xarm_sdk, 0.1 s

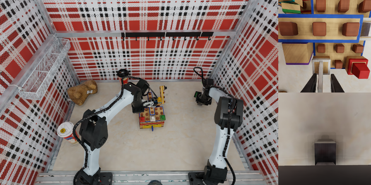R 505 -408 22, 31 -11 -95, -33 -95 0, 32. L 363 53 155, 22 -15 -97, -98 -7 -21, 24. Camera -122 57 899, 64 0 -77, -1 -100 -1
right.set_servo_cartesian([504.7, -407.8, 21.7, 179.9, -19.0, -19.1])
right.set_gripper_position(294)
left.set_servo_cartesian([363.2, 53.1, 154.7, -167.9, -9.3, -88.0])
left.set_gripper_position(217)

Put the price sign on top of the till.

right.set_servo_cartesian([509.9, -394.8, 74.2, 179.7, -19.7, -18.1])
right.set_gripper_position(164)
left.set_servo_cartesian([355.3, 55.5, 209.7, -166.6, -11.4, -87.9])
